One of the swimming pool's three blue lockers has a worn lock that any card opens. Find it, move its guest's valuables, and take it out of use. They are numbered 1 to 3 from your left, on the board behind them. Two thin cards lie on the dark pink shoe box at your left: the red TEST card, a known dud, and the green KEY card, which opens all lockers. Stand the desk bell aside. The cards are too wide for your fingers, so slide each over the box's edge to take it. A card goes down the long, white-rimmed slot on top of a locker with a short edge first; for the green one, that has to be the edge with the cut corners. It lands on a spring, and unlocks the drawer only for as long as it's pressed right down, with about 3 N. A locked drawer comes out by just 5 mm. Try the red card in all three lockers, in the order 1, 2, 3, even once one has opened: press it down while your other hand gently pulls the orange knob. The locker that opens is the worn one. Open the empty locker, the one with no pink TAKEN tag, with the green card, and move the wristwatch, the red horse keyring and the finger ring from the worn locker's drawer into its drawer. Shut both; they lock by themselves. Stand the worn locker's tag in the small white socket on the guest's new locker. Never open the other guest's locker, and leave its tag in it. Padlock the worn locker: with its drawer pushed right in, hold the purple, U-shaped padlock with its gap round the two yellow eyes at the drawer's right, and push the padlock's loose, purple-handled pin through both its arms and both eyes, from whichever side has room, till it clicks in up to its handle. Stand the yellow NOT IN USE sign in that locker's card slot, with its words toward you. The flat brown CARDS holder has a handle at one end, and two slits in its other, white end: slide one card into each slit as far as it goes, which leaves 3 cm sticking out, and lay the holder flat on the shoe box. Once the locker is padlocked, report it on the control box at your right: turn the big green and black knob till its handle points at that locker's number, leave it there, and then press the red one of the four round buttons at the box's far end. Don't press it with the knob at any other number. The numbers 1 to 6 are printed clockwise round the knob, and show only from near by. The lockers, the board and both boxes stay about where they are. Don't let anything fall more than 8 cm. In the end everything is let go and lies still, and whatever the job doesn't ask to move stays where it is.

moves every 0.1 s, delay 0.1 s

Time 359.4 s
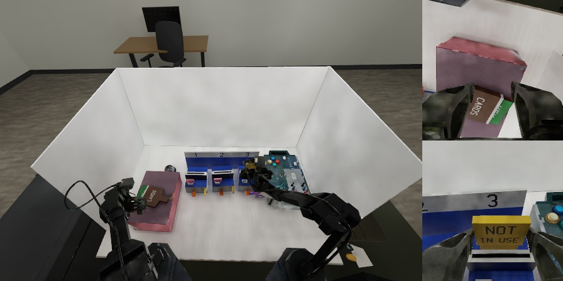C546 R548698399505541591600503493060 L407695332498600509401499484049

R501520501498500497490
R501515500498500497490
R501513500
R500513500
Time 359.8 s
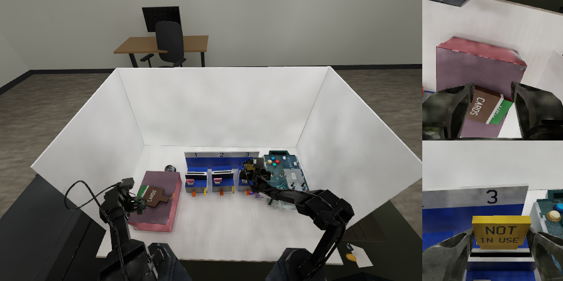C546 R548699400506541591600502493060 L407695332498600509401499484049

R502514500
R500509500
R500505499
R500503500
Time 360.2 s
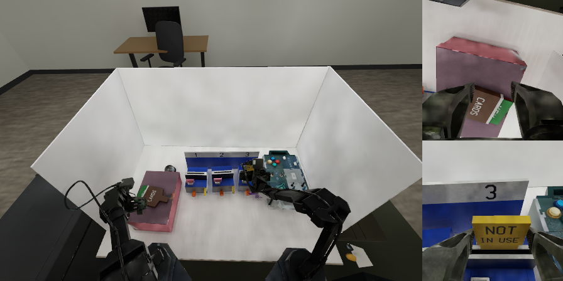C546 R549702400507542590600500492060 L407695332498600509401499484049

hold
hold
hold
hold
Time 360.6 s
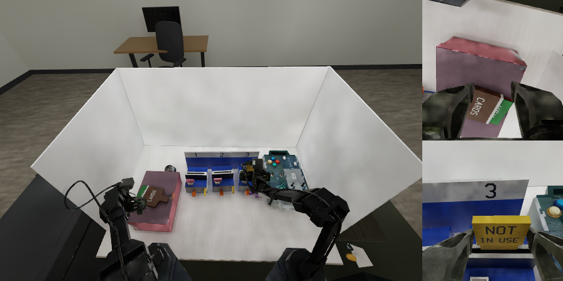C546 R549703400507542590600500493060 L407695332498600509401499484049

R501501499
R501503498
R501505498
R503506498
R502506497
R502507497
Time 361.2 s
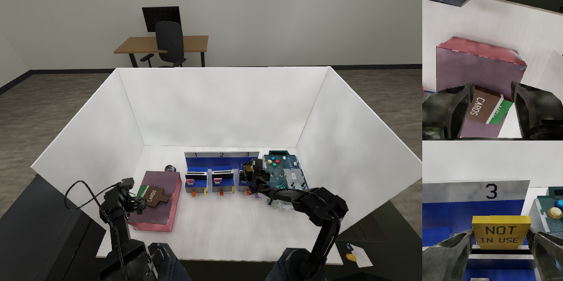C546 R548703400506541591600500493060 L407695332498600509401499484049

R503508497
R502508497
R502509497
R503509497
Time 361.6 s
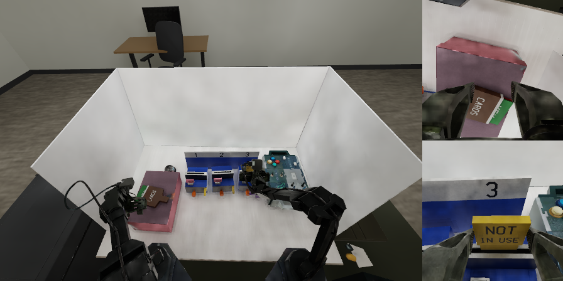C546 R548705400506541591600500493060 L407695332498600509401499484049

R502510497
R503511497
R503512497
R503513497
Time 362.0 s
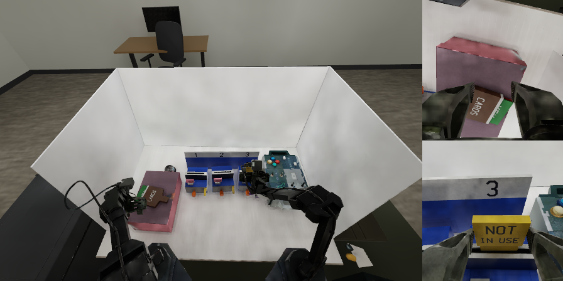C546 R548705401506540591600500493060 L407695332498600509401499484049

R503514496
R503516496497501501490
R504516496497501501490
R502511496
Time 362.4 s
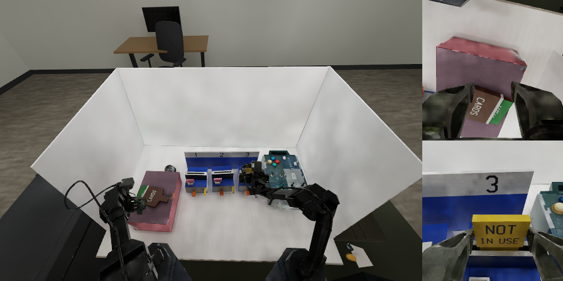C546 R548709401506541591600501493060 L407695332498600509401499484049

R502506497
R502505496
R502504497
R502504496
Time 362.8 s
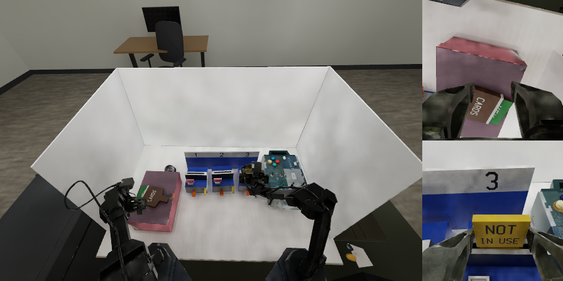C546 R548710401506541591600501493060 L407695332498600509401499484049

R502503497
R502503497
R502503496
R502504497
R501503498
R501502498
R501502498
R500502499
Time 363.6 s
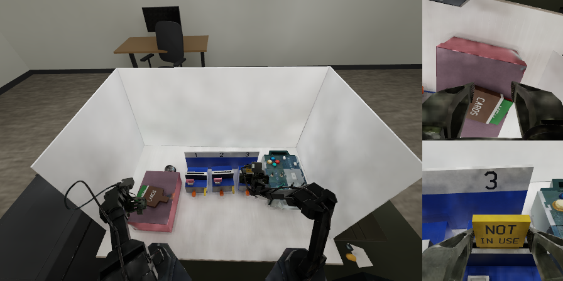C546 R549710401506541591600501493060 L407695332498600509401499484049

hold
hold
hold
R500500500500500500514
R500500499500500500508
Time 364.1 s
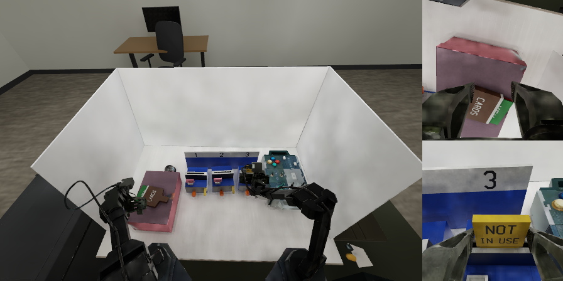C546 R549711400506542590600501493061 L407695332498600509401499484049

R500500500500500500505
R499497503
R499497502
R499498502
R499493490
R499489478
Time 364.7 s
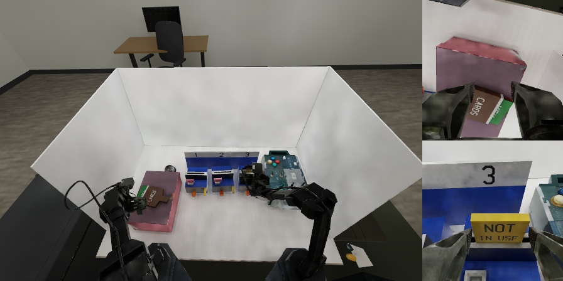C546 R550712399507543590600500492065 L407695332498600509401499484049

R503484467498499505500
R507480464495499510500
R520481469488500518500
R530482474482501524500
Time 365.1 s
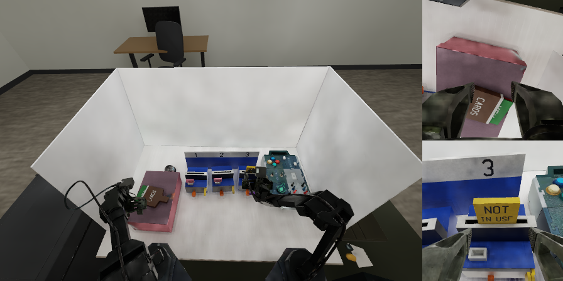C546 R550707389502548588600508494065 L407695332498600509401499484049

R540485479477503523500
R540489479475503518500
R538495482472505513500
R536496487470506510500
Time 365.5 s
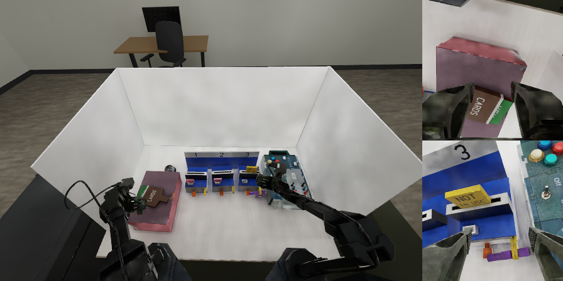C546 R564704379488572568592534481065 L407695332498600509401499484049

R538500491468506503500
R538503493467507500500
R536508495467507496494
R536509496467507494494
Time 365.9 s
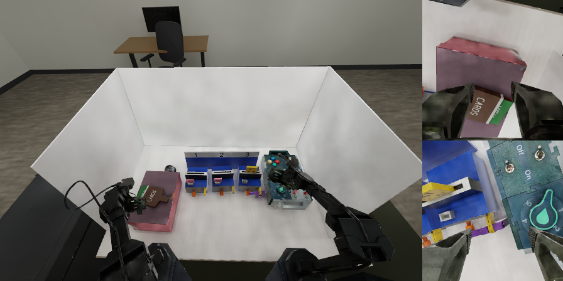C546 R577706375490593535588524460063 L407695332498600509401499484049

R532514496469508492495
R530518497472508491500
R518523500483505494500
R510526502492502497500
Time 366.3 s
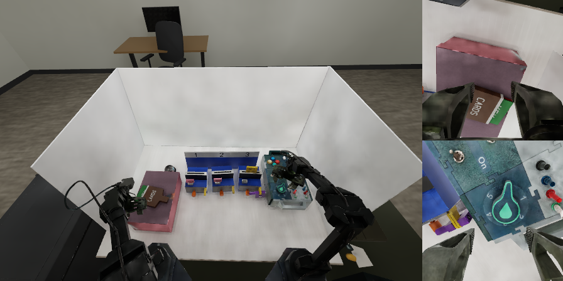C546 R586714373500600501586501448059 L407695332498600509401499484049

R504516503
R503505503
R502499503
R502498503
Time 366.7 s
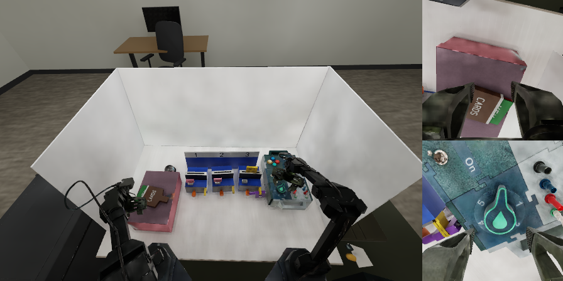C546 R587718373500600499586499448059 L407695332498600509401499484049

R502498503
R502498503
R501498503
R500498502
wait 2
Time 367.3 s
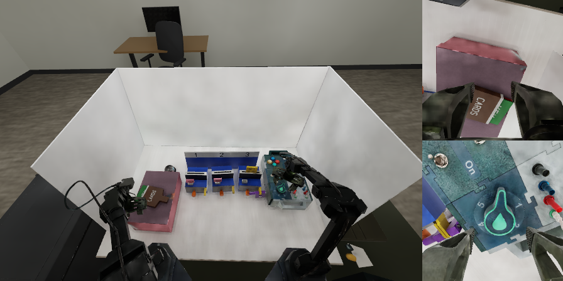C546 R587718374501600500585499448059 L407695332498600509401499484049

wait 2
R500509500
R500518500
R500525499
R500528496
R501520494
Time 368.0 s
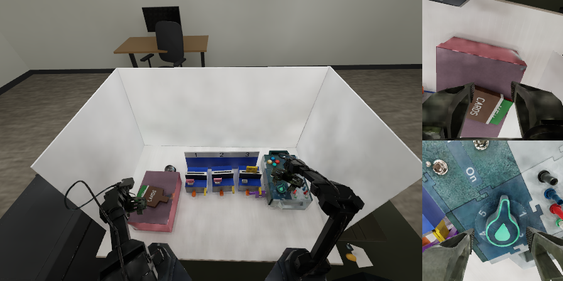C546 R588724375501600501585500448059 L407695332498600509401499484049

R500511493
R500505493
R500504494
R500504494
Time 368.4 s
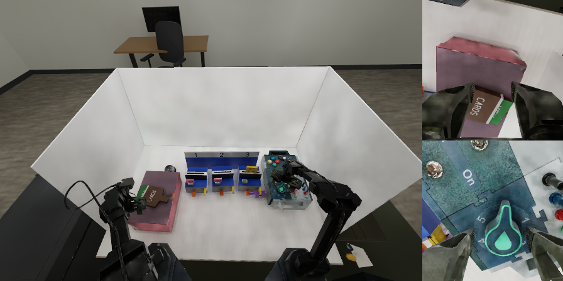C546 R588725375501600501585500448059 L407695332498600509401499484049

R500504494
R500503495499500500476
R501502497500500500476
R501501498500500500487
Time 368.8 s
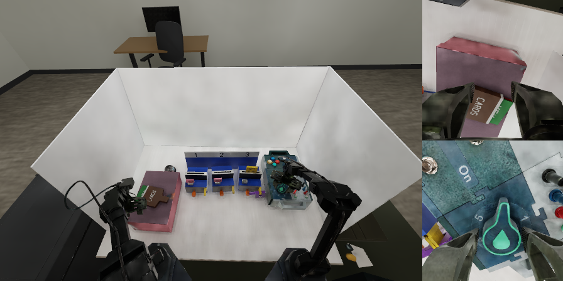C546 R588726374501600500585500448042 L407695332498600509401499484049

R500501500500500500494
R500501499500500500493
R500501499500500500493
R500501499500492500504
R500501499500484500500
R500501499500471500490
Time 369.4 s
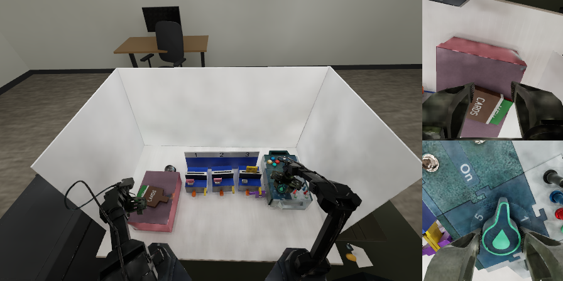C546 R588726374501600500589500455042 L407695332498600509401499484049

R500501499500462501490
R500501499500457501504
R500501499500457500500
R500501500500458500490
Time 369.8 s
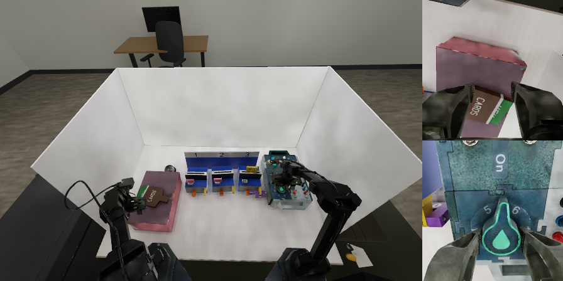C546 R588726374500600501600500499042 L407695332498600509401499484049

R500501499500457500490
R500501499500456500504
R501501500500456500500
R500501500500456500500
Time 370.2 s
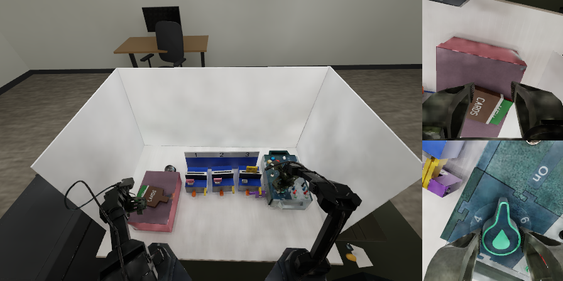C546 R588726374500600501581500558042 L407695332498600509401499484049

R500501500500457500500
R500501500500457500490
R500501500500456500490
R500501500500456500504
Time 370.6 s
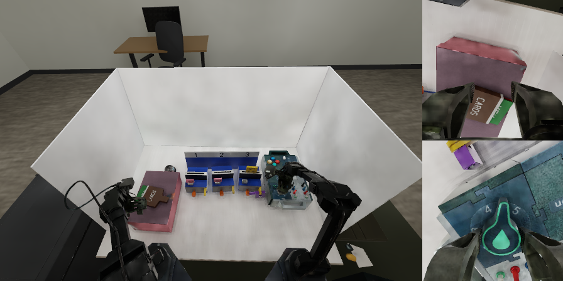C546 R588726374499600500537500593042 L407695332498600509401499484049

R500501500500456500500
R500501500500456500490
R500501500501456500490
R500501500501456500504
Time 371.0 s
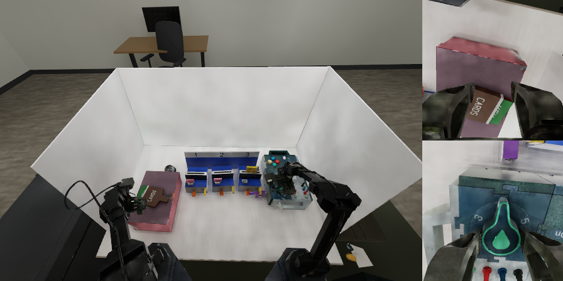C546 R588726374499600500481500598042 L407695332498600509401499484049

R499500500501457500500
R500501500500457500490
R500500500500457500490
R499501500500465500504
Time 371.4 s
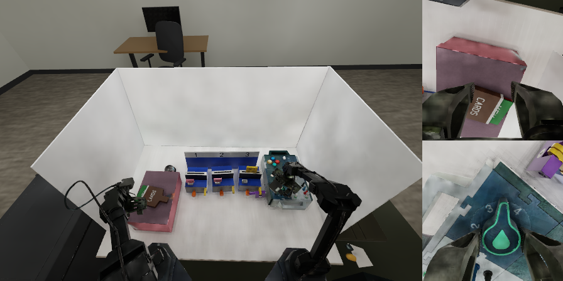C546 R588726374500600500437500578042 L407695332498600509401499484049

R499500501501473500500
R499500500501485500490
R499500500501493500490
R499500500500498500504
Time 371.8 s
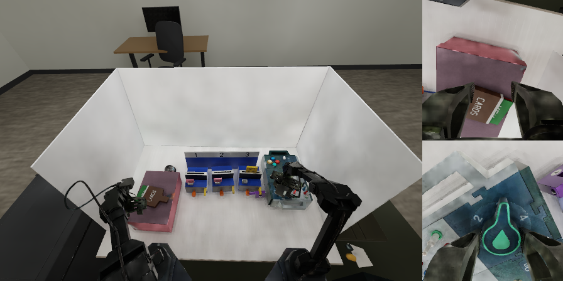C546 R588726374500600500417500555042 L407695332498600509401499484049

hold
R500500500500499500490
R499501500500495500490
R499500500500490500504
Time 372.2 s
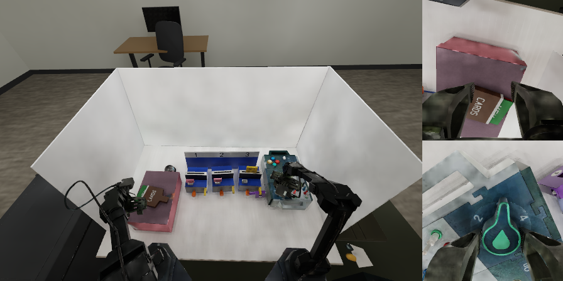C546 R588726374500600500416500554042 L407695332498600509401499484049

R499500501500492500500
R499500500500497500490
hold
R499500501500499500504
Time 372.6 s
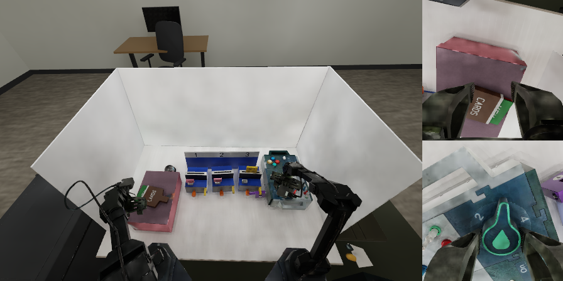C546 R588726374500600500413500549042 L407695332498600509401499484049

R499500500500499500515
R499500500500499500514
R499501499500499500509
hold
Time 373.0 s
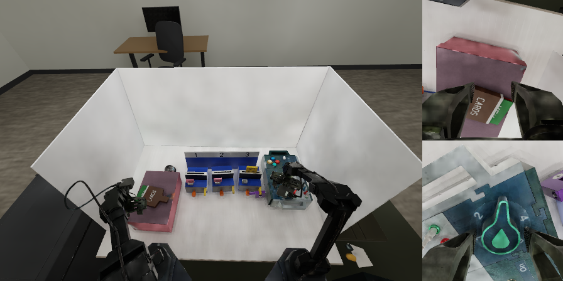C546 R588726374500600501413500549054 L407695332498600509401499484049

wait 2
R499487500
R500474499
R500471509503513500500
R500472521508526500500
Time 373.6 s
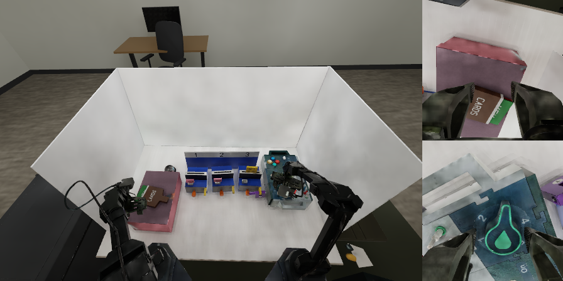C546 R588722373500600498415501552055 L407695332498600509401499484049

R500476527510533501500
R500476529511535502500
R501478529510536502500
R501480530510535503500
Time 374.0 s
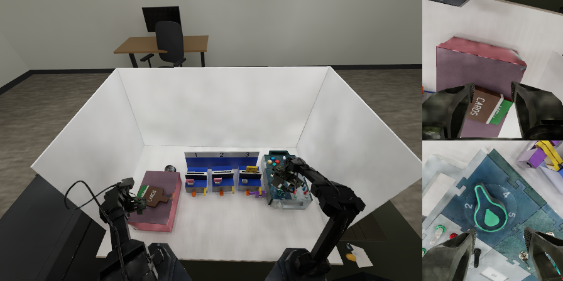C546 R588718380500600507446494584055 L407695332498600509401499484049

R502483531510535504493
R502487530509536504493
R503492531507536505490
R504495531506536506493
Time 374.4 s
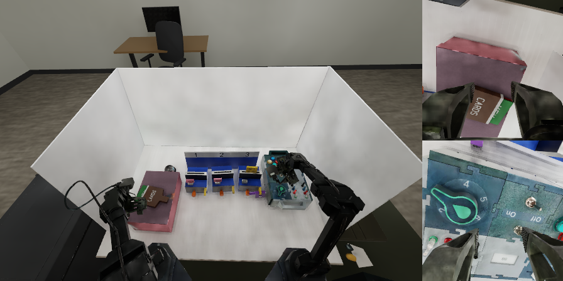C546 R589714388500599515488485598046 L407695332498600509401499484049

R505496531506536507490
R506496531506536507492
R506495532507536507489
R506495532507536507493
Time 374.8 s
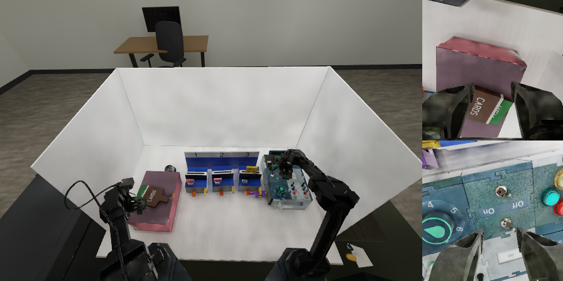C546 R591715397500598520533481592033 L407695332498600509401499484049

R505494532507536508490
R505494532508536509493
R505493532508536509489
R506493532508536510492
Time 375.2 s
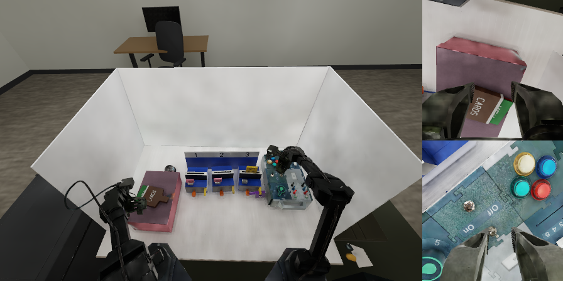C546 R592716405501597525572482567021 L407695332498600509401499484049

R506492533508535510490
R506493533508535511493
R506493533508535511493
R506493533508535511495
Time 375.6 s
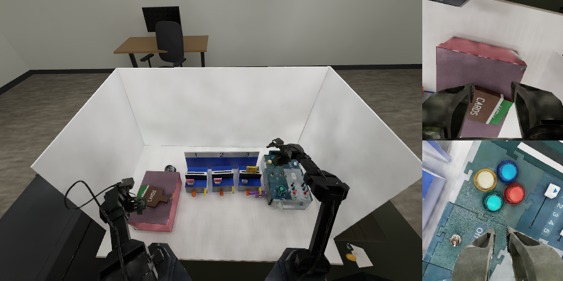C546 R594717413501595530596490527008 L407695332498600509401499484049

R505498532508529510492
R505504530507523508495
R504508525506514505500
R503509520505506502500
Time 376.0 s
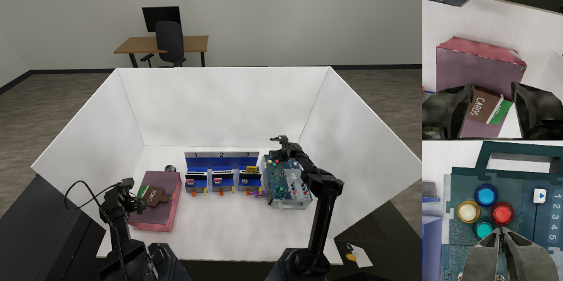C546 R595722421501594534600499498000 L407695332498600509401499484049

R501501515504502501500
R501493512504502500500
R501488511505502500500
R502489510504501500500
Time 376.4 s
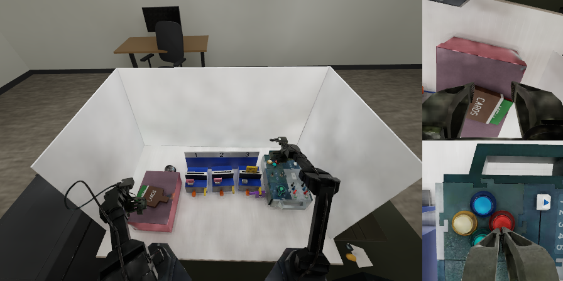C546 R596725422502594534600499497000 L407695332498600509401499484049

R501489510504501500500
R500489509504501500500
R500491507503501500500
R501493505
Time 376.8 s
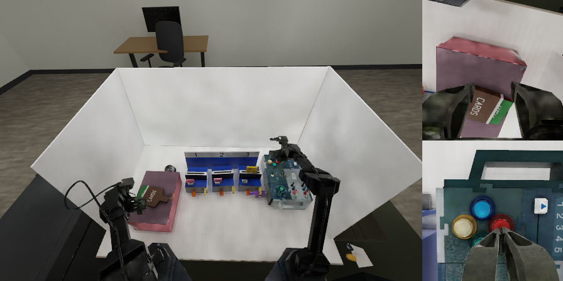C546 R596724424502593536600500496000 L407695332498600509401499484049

R501494503
R500497501
R500496501
R500496501
R500496501
R500497501
R501496501
R501498500
R500497501
R500498500
R500498500
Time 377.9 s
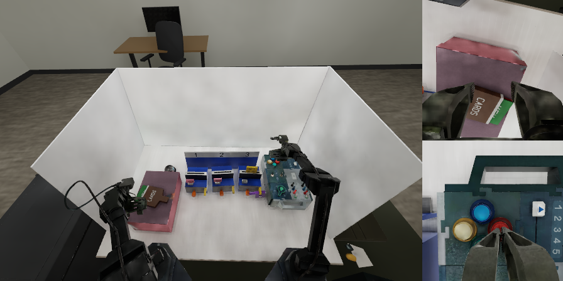C546 R596723424502593537600499495000 L407695332498600509401499484049

hold
hold
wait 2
R500505499
R500508499
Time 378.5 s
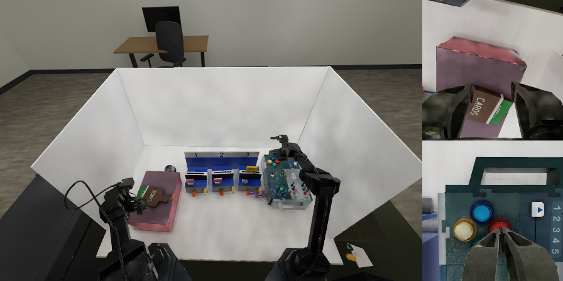C546 R596722425502593537600499495000 L407695332498600509401499484049

R501509498
R499512496
R499515495
R499515495
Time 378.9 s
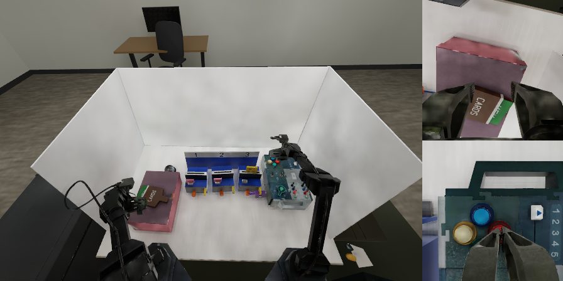C546 R596722426503592539600499495000 L407695332498600509401499484049

R499517495
R499519494497500501500
R499520494497500501500
R499521492496500501500
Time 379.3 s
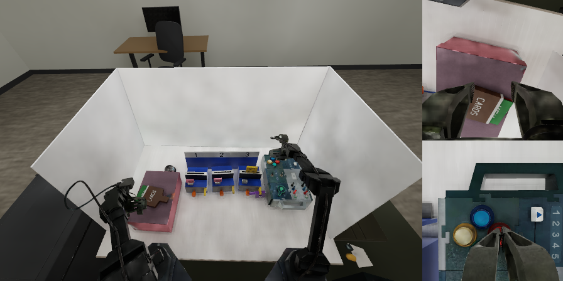C546 R596722426502591541600500495000 L407695332498600509401499484049

R500520492496500501500
R500519492496500501500
R500519493496500500500
R501519493496500500500
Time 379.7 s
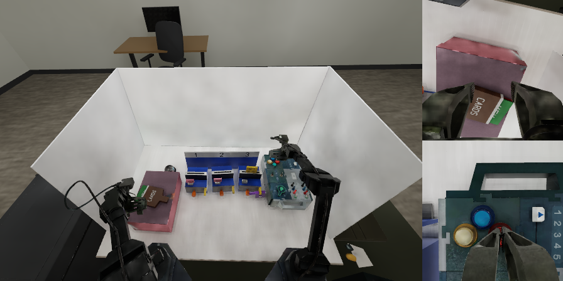C546 R596724426502592540600500495000 L407695332498600509401499484049

R500513495497500500500
R500510495
R500508496
R501508496
R501509495
R500508496
R500508496
R500508496
R500508496
R500508496
R501508496
R500508496
R500492495
R499475494
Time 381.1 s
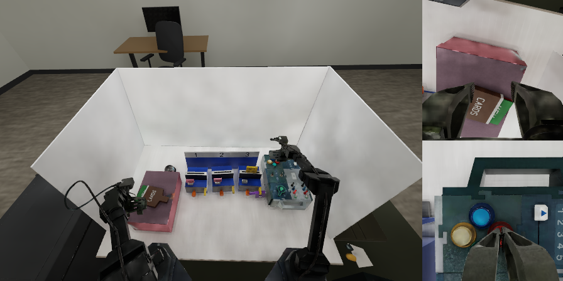C546 R596725425502592539600500495000 L407695332498600509401499484049

R498466485499500500514
R495457480502500500512
R493457472502500500522
R490462466502500500515
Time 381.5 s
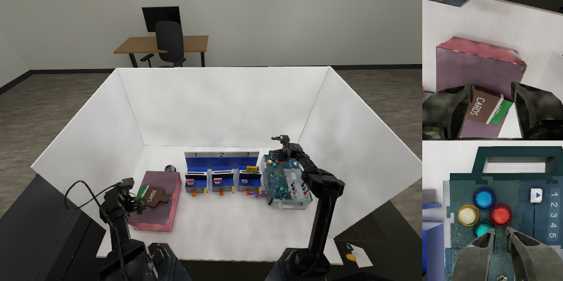C546 R595716417502593536600500495017 L407695332498600509401499484049

R489465463502500500522
R487467462502500500515
R489477476501500500508
R493486490
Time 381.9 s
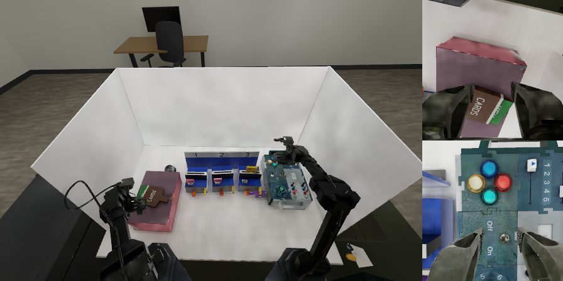C546 R592706405502593537600500494039 L407695332498600509401499484049

R495494498
R496496499
R496495500
R496495500
R496496501
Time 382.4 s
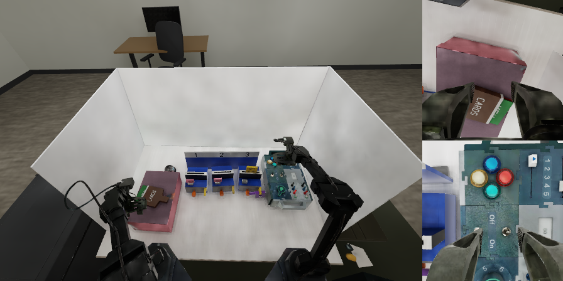C546 R592706404502593537600500494039 L407695332498600509401499484049

R498498500
hold
hold
hold
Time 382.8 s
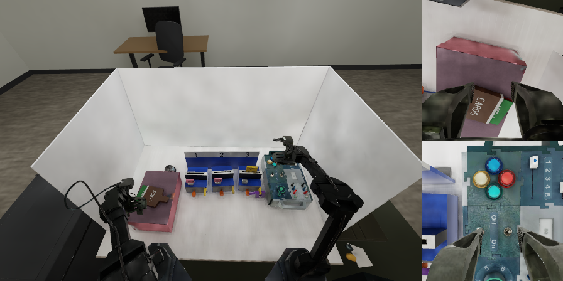C546 R591705404502593537600500495039 L407695332498600509401499484049

hold
hold
hold
hold
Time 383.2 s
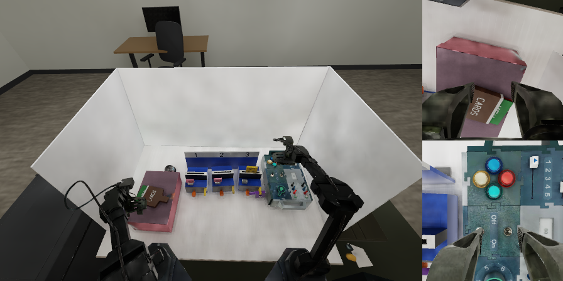C546 R591705404502593537600500495039 L407695332498600509401499484049

hold
hold
hold
hold
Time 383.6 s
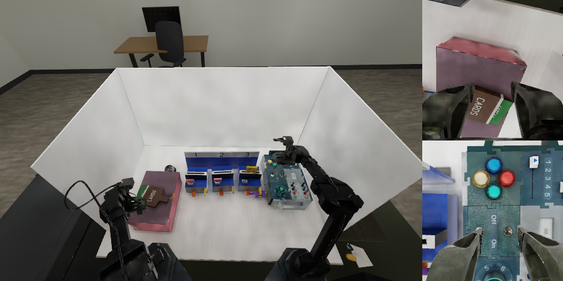C546 R591705404502593537600500495039 L407695332498600509401499484049

hold
hold
hold
